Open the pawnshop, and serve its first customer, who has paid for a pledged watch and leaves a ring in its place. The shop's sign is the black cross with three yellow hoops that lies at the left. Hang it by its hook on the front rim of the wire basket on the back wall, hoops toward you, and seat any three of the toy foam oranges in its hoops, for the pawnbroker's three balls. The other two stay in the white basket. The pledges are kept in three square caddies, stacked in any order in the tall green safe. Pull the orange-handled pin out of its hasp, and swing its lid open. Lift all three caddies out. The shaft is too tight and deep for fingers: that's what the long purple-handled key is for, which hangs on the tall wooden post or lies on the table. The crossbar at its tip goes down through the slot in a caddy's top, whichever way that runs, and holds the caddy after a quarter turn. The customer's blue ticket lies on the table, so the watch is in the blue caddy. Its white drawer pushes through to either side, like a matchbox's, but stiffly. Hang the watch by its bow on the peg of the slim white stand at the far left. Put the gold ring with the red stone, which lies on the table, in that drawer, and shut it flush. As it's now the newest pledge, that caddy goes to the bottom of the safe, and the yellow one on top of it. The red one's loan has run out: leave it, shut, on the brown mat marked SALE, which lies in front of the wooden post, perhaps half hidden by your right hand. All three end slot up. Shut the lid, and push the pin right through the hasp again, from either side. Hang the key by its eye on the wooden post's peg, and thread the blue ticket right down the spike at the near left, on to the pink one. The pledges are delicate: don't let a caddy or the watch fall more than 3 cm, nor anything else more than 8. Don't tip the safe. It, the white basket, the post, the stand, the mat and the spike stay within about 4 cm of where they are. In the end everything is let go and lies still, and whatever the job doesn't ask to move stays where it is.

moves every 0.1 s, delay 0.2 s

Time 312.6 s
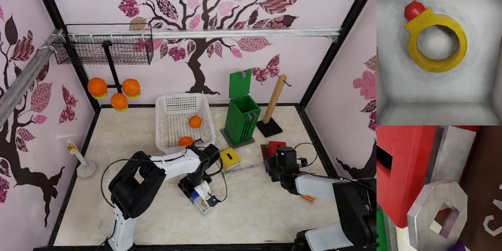C549 R587703379505569572522570432024 L504710348500600501422500438072

L501499500500500500492
L500495499499499500492
L500490499499498500490
L500490499500492500490
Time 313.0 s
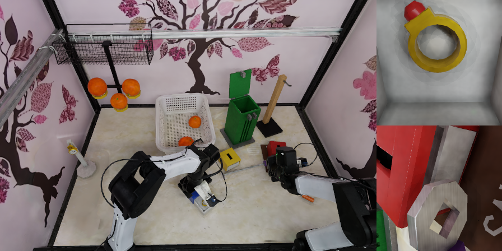C549 R587703379505569572522570432024 L504710348500600501422500438072

L502490501500486499490
L504491503501479498490
L505491504502475498490
L506491504502472498490
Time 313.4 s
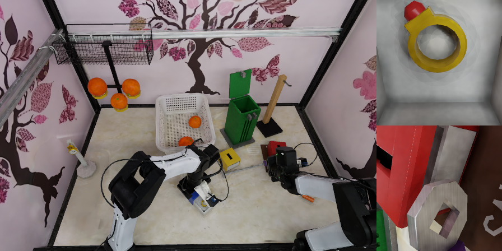C549 R587703379505569572522570432024 L503709347498600499427498431072

L506492504502471498490
L506492504502471498490
L506493504502471498490
L506493504502471498490
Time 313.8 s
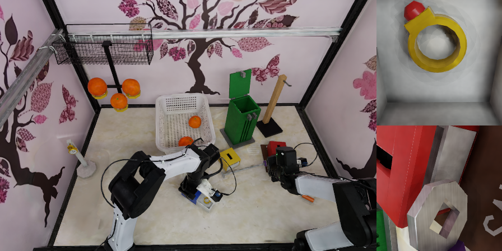C549 R587703379505569572522570432024 L503709347498600499447498415072

L506493505502471498490
L506493505502470498490
L506494505502470498490
L506494504502470498490
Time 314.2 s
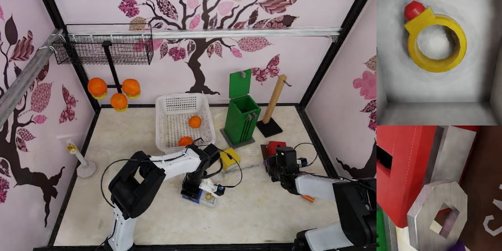C549 R587703379505569572522570432024 L503709347497600499472498404072

L506494504502470498490
L506494505502470498490
L507494505502470498490
L507494505502473498490
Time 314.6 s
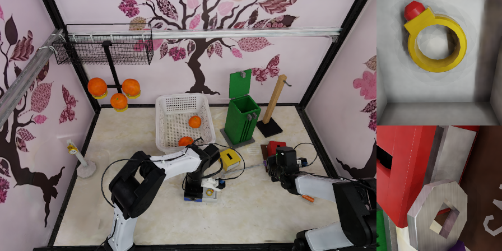C549 R587703379505569572522570432024 L503709347497600499499499400072

L507493505502476497490
L507493505502484497490
L507493505502490497490
L507493505502494497490
